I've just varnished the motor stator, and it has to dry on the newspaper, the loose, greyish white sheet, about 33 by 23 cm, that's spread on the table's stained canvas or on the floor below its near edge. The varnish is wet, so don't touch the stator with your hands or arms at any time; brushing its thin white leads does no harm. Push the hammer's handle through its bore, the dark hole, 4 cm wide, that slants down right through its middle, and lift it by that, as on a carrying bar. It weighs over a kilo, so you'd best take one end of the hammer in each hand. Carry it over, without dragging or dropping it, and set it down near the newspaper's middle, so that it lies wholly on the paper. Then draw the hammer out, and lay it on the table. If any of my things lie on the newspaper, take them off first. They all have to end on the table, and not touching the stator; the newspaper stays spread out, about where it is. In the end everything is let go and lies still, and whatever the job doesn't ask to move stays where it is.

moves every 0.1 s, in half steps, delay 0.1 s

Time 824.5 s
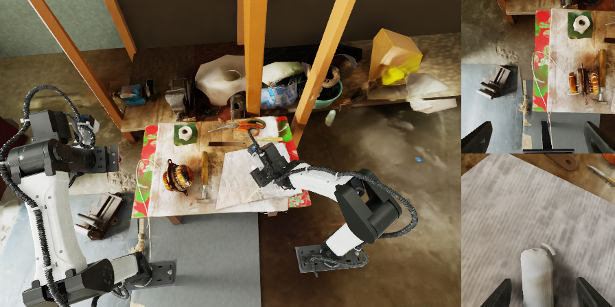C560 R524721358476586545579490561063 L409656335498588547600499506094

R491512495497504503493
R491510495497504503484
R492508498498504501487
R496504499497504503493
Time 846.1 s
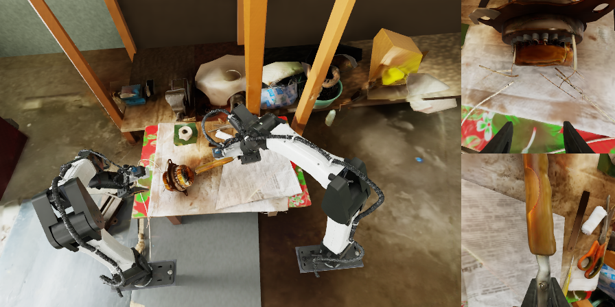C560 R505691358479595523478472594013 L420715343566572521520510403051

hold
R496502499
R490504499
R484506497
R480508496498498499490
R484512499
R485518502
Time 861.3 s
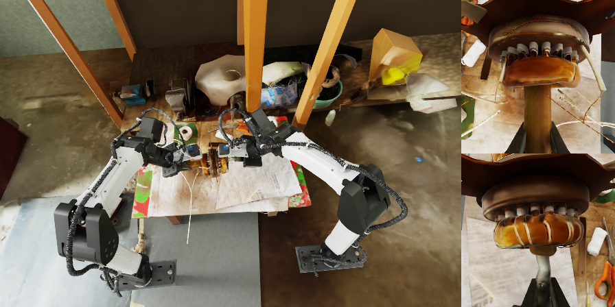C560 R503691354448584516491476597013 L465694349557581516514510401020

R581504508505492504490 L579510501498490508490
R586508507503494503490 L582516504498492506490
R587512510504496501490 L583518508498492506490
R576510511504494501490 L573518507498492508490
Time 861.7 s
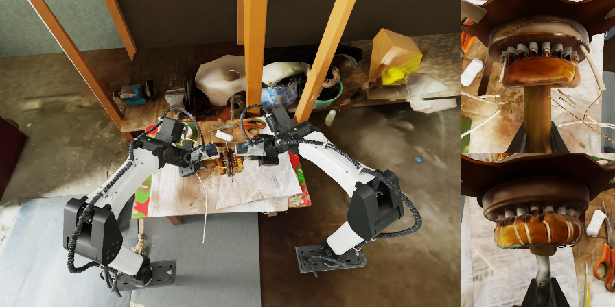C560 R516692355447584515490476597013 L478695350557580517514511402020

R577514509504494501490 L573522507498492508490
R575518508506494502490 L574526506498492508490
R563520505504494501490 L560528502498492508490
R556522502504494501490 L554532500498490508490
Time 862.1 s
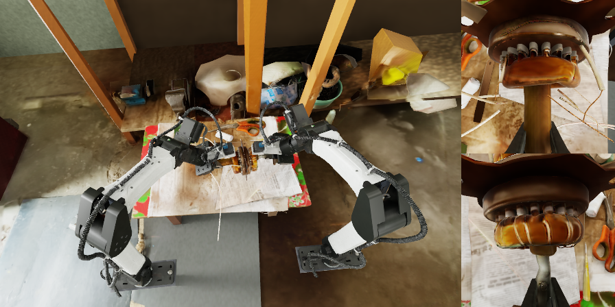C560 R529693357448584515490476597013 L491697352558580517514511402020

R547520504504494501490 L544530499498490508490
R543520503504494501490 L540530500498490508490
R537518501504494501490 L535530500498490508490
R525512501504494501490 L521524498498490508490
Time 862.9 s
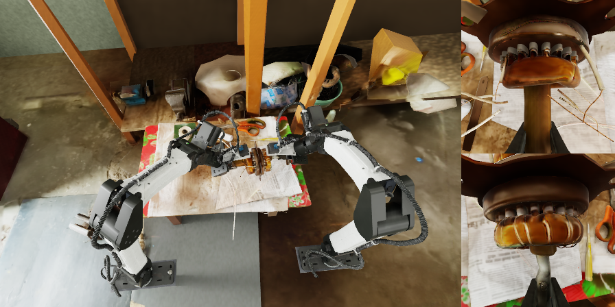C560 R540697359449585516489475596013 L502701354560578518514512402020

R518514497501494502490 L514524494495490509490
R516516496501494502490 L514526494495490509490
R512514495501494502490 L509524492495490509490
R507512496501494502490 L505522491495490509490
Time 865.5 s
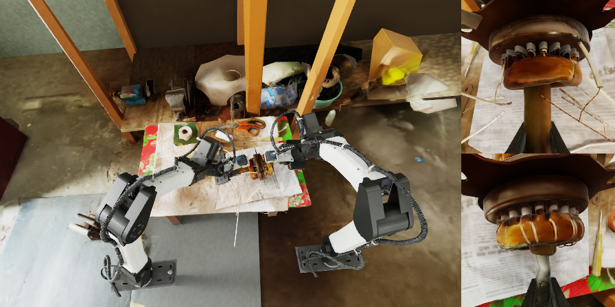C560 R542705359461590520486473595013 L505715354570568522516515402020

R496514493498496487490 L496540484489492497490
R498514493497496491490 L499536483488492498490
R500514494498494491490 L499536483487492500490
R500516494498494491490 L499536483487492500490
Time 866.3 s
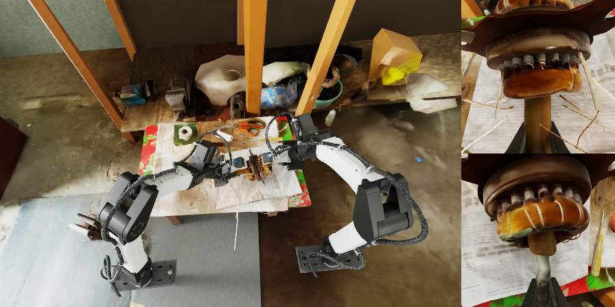C560 R541706358465591521484472595013 L505718354573564523517515403020

R500512494 L493522489488492507490
R497512495 L493520489488494507490
R497512495 L490520491489494507490
R497510495 L490520491489494507490
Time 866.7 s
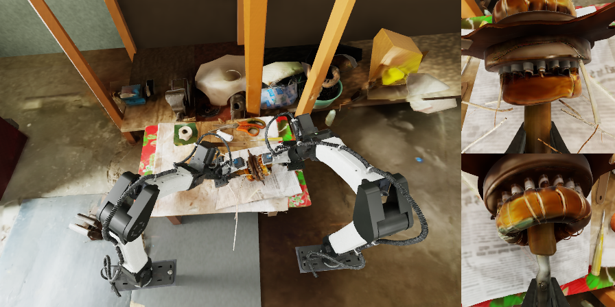C560 R541706358466592521483472595013 L505718353574563523518514403020

R497510495 L492518493492496506490
R497510495 L492516493494496506490
R497508495 L491514495496498507490
R499506496 L492512498498498506490
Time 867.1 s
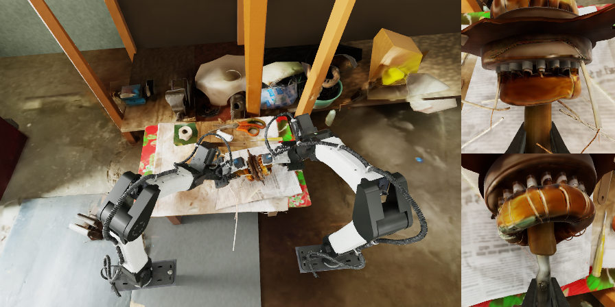C560 R541707358466592520482473595013 L505719353573564522520511403020

R499504496 L494508500
R501502496 L494508500
L494508500
R499502496 L494506500
L494506500
R501502496 L494506500
L494506500
L494506498
L496506499
L496506499
L496506499
L496504499
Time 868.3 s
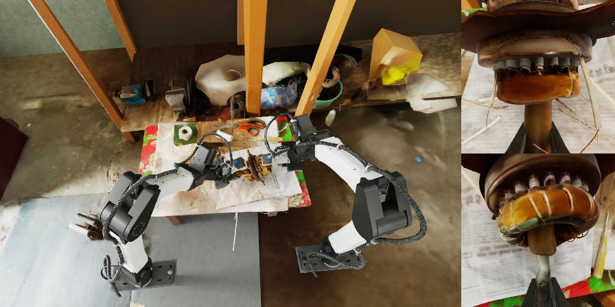C560 R541707358466592520482473595013 L505719352573565522520510403020

L496504501
L496504501
L496504501
L494502500501500502531
L490500499501500502531
L489492501502500501524
L509458519512502489500
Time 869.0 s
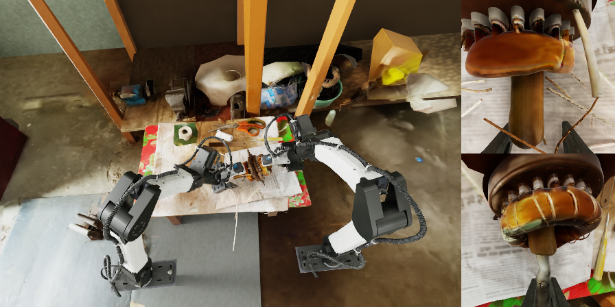C560 R541707358465592519480473594013 L502725349568571519519507402049

R505496504499502496490 L499440516510502486500
R508492509500500494490 L487424515510500486500
R511486512501498490490 L474404511510500488500
R514482515500496487490 L471382514512500487500
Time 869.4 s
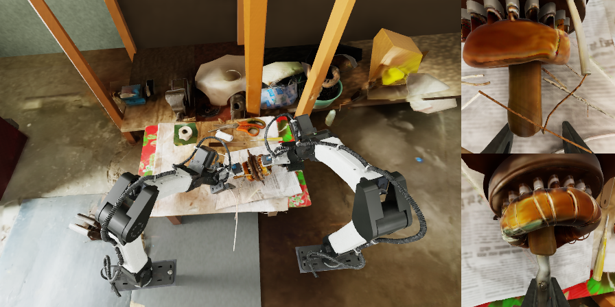C560 R541707358465592520479472594013 L498725347566574517519506402049

R519486514498496485490 L475360520516502488500
R517488512498496487490 L480348523517502491500
R515492507497498489490 L496360532520502489500
R513496504494502492490 L499364537521502492500
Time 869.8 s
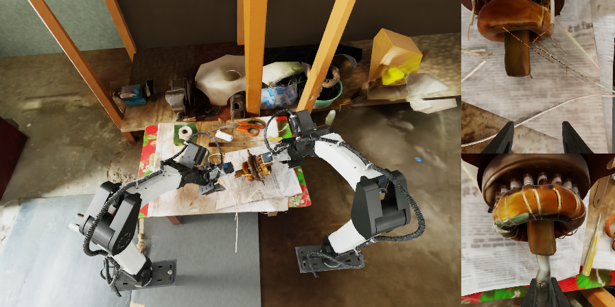C560 R542704360468593521474470592013 L490717343560579512518501402049

R512500502494502494490 L498376535520502496500
R510500501494504494490 L497378537520500498500
R510502501495504494490 L500378540523498494500
R510502501495504494490 L505386539524498490500
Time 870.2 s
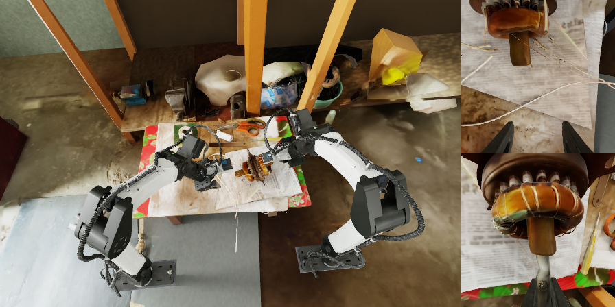C560 R542704361469593521473471592013 L486711343553584508516500401049

R510502501495504494490 L507392540524498489500
R508502500497504497490 L510396543525498487500
R508504500 L513394546526498485500
R507504498 L515394546528496483500
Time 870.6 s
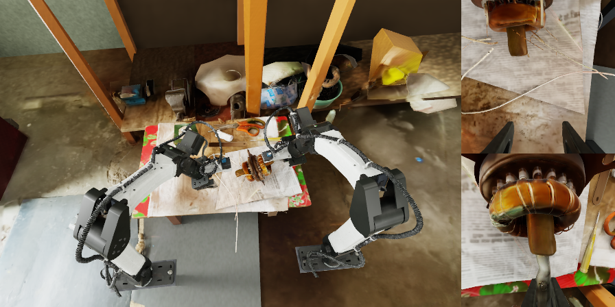C560 R542703361470593520474472592013 L483707341547588506515499401049

R503504497 L515396546528496483500
R503504497 L515400546528496483500
R501504498 L521402548529496480500
L524406551530496478500
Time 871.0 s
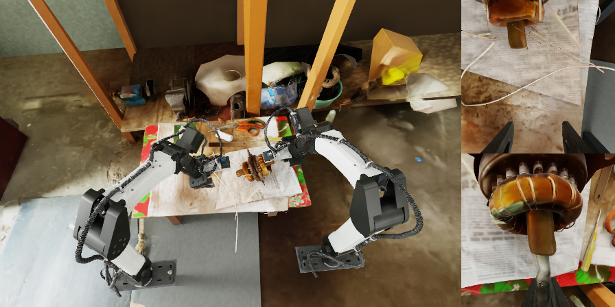C560 R543703361471594520474472592013 L481705341544590505514498401049

L527410550530496476500
L528408552531496474500
L529408555531496474500
L531408555531496474500
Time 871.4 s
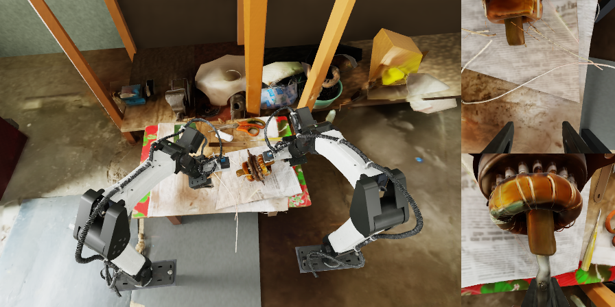C560 R543703361471594520474472593013 L480704341543590505514498401049

L529418549528496475500
R501502498 L526444533521498479500
R499504496 L523472522511498485500
R499504496 L518490518505498489500
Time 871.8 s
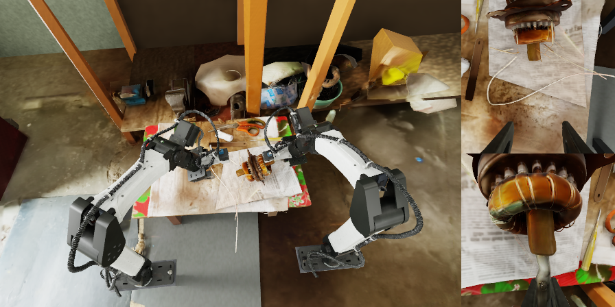C560 R543703361471594520475472593013 L482695345549586515515508401049

R501504498 L513496512502498492500
R501504496 L508500509
R501502496 L503502505
R501502496 L501504502
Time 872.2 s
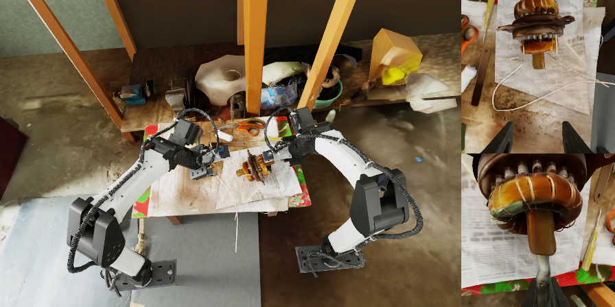C560 R543703361471594520475472593013 L484693347552583517516510402049

L500506500
L498506499
L498506499
L498506499
L498506499
L498506499
L500506500
L500506500
hold
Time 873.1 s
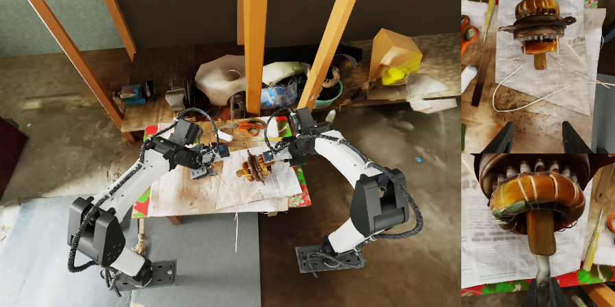C560 R543704361471594520475473593013 L484693347553583517517509402049

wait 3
R516492501498498499490 L483498495499492502500
R535484502496496501490 L467498492498482501500
R558472509 L440496486496468501500
R566460516499494502490 L420494476495456503500
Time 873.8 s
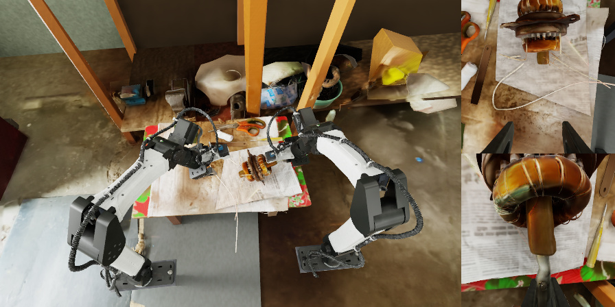C560 R547704360473594518476475594013 L483694348552584517520507402049

R568452523504492501490 L411488475497450503500
R569456521504490499490 L413488478497448503500
R545470511500490500490 L434498482497460503500
R547472510500490500490 L431504481496460505500
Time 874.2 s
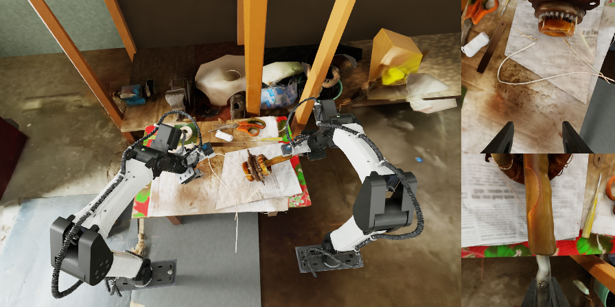C560 R560698364475595520477474594013 L471691345548584526541505409049

R553468512498492499490 L425506477494456506500
R541470510500492500490 L435504480496464505500
R549466511500496500490 L430502477496460505500
R553464506498496499490 L423506470492456506500
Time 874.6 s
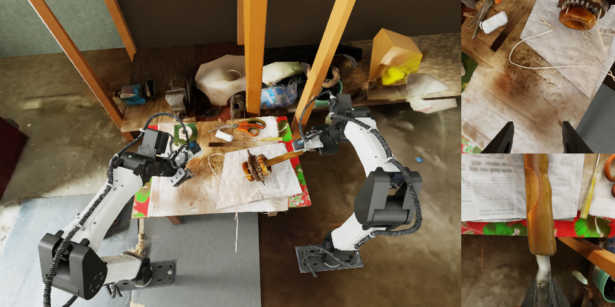C560 R569695366477595521477474594013 L462690344543584533557503418049

R551442505496500501490 L410508466489450507500
R547424504498504501490 L406506465489448507500
R524436497 L428510468489460507500
R492436485496500505490 L435514466489462507500
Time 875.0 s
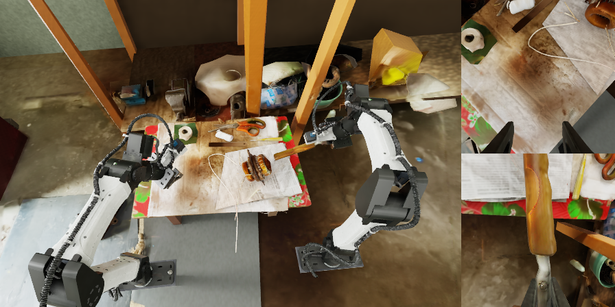C560 R578687369479595523480473594013 L451689342536584540573502432049

R469436478496502507490 L435516466489464507500
R460428480498506508490 L433516465489462507500
R443426481503512511490 L433512467489462507500
R428428476506516514490 L435512466490464505500
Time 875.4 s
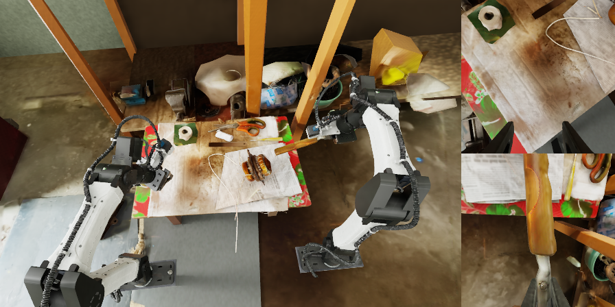C560 R576678368478595523481473594013 L443688340529585543584500445049

R421424472510518516490 L433514465490464505500
R436426476512516514490 L449514468492472506500
R434436478512520514490 L452514467491472508500
R425450479510524516490 L448514465489470507500
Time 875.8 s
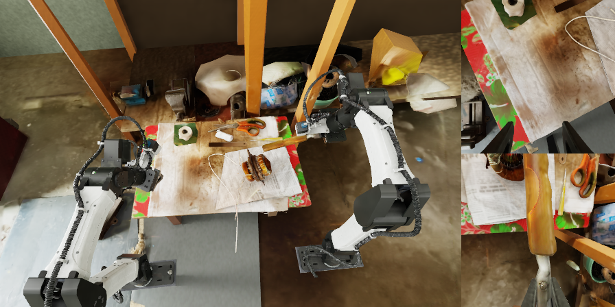C560 R566672365476594526488471595013 L435688339522586545591498459049

R410458479509526517490 L438514464489464507500
R434468484509522513490 L449514468489472507500
R441480495509526513490 L452512467492472506500
R437490502507528512490 L448510465492470506500
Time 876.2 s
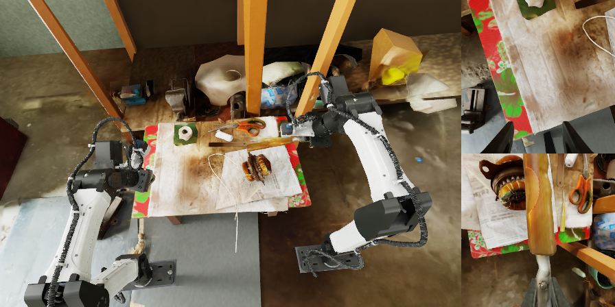C560 R553670360472593526496472596013 L428688337516588546596497471049

R423496500507530512490 L440508465492466506500
R434488505511524512490 L452510467492472506500
R437486508512526514490 L454510467489472507500
R434484509514528515490 L451508468490472505500
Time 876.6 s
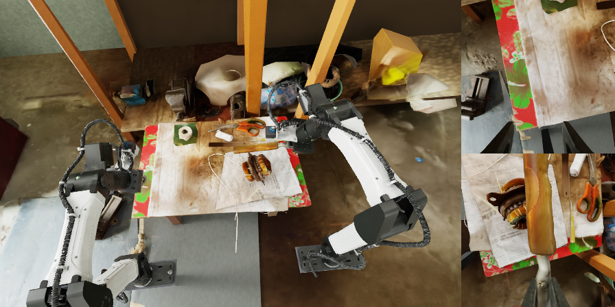C560 R542674356472593523505478597013 L421688335510588546599496485050

R423488506512530516490 L443504468492466506500
R431482508514524515490 L452502471494472506500
R432482511514526517490 L462500474493478508500
R429486514513530519490 L465498477494480506500
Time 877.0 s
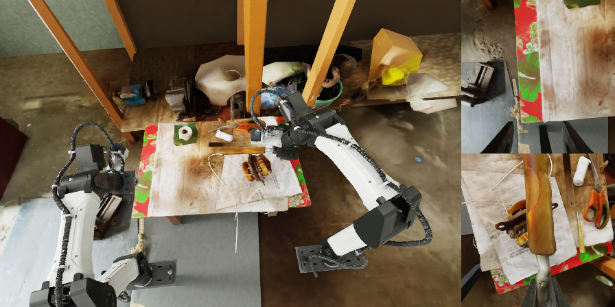C560 R531677353471593523514480597013 L415689333505590544600496498050

R415492510511530518490 L461496476496478507500
R427488513511526518490 L467494479496482507500
R425492519511526518490 L478496483496488507500
R420500522509530517490 L486496485498492508500
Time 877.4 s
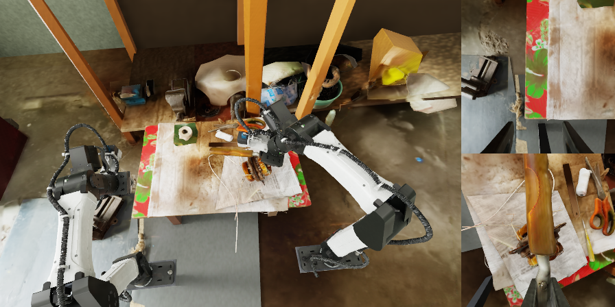C560 R521678350469592525524482595013 L411689332502590543600495505050

R407510518507530517490 L490498486498492508500
R419506517508524515490 L490498486498494508500
R421504520507526517490 L490498486498494508500
R418502521509530519490 L491498487498496508500
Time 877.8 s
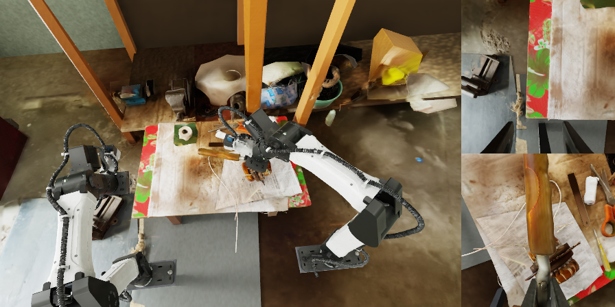C560 R510682347469592525533486593013 L410689331501591542600496507050

R402504519508530521490 L495498490498496506500
R415496520511524520490 L498498493
R414496522511526520490
R409494525512528522490
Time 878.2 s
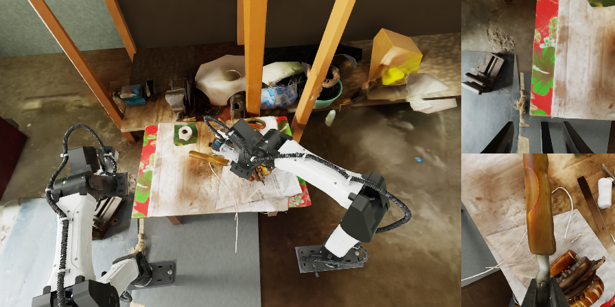C560 R500687344469592524542491590013 L409688330497591542600499509050

R395498523511528524490
R406486526514524523490
R407488530515524526490
R409492533517526526490
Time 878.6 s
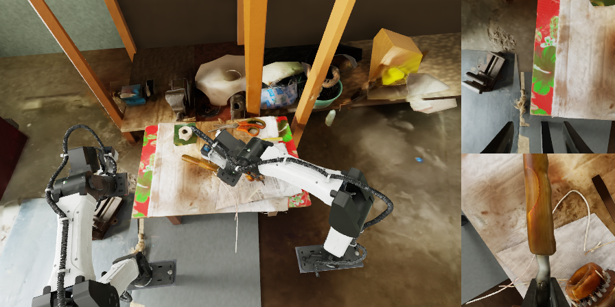C560 R491694342470593523550494587013 L409688330496591541600499510050

R399504530517526526490
R412496528518520524490
R416502529518520524490
R415506531519522527490
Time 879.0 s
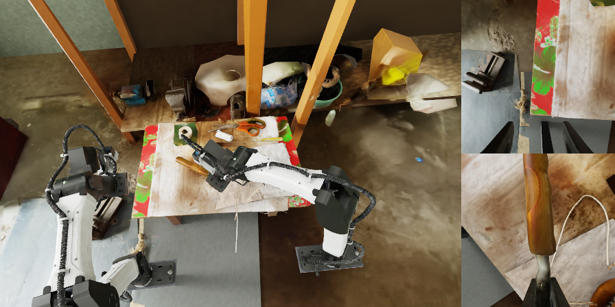C560 R482701340470592524556497583013 L409688330496591541600499510050

R410524529519522527490
R425518527518518522490
R432528525517516520490
R438534525515518519490
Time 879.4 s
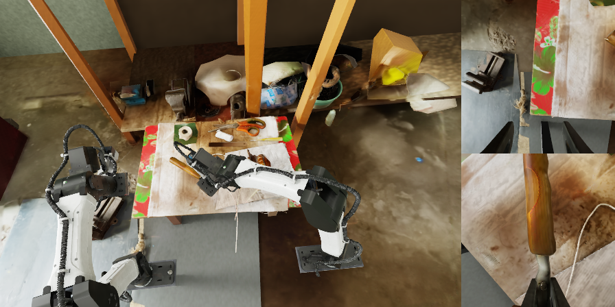C560 R474707340467590527561499579013 L409688330497591541600499510050

R438540525517518520490
R445544523516514517490
R453534523516512515490
R458520529518510516490
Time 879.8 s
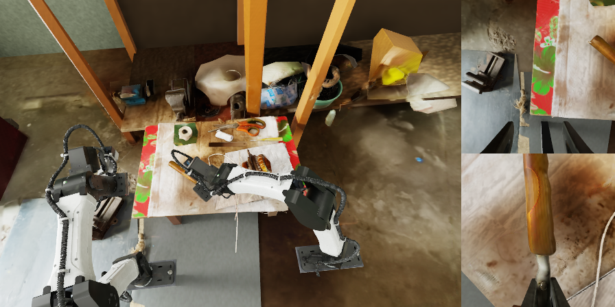C560 R470717339467590529565500576013 L409688330497591541600499509050

R462508530518510516490
R464506529518508516490
R467504526517506513490
R470506524517506513490
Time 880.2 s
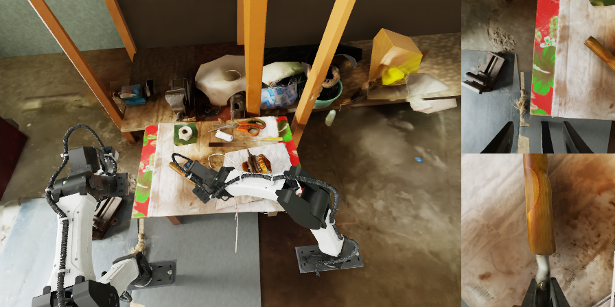C560 R469722339466589530566500575013 L409688330497591541600499509050

R470504522515506513490
R473506521515506511490
R475510522514506508490
R477510520514506508490
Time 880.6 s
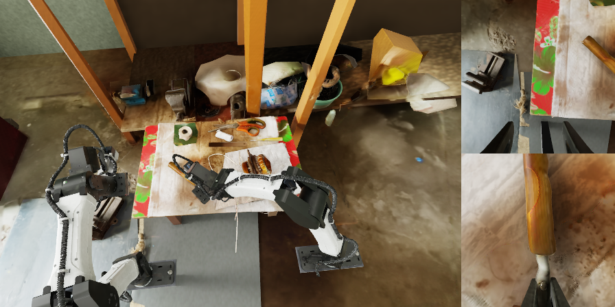C560 R468723340464588531567501575013 L409688330497591541600499509050

R480506519512504508490
R485504516513504506490
R485504516511504505490
R485502516511504505490
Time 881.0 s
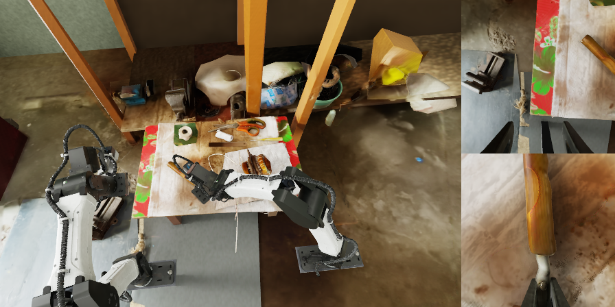C560 R467724340463587532567501574013 L409688330497591541600499509050

R485502516511504503490
R487500515510504503490
R490498512508504502490
R493496508505502504490
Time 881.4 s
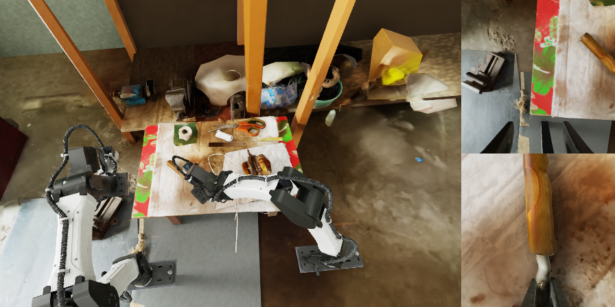C560 R466725341463586535567499574013 L409688330497591541600499509050

R494494506
R496494507
R497496503
R498496501
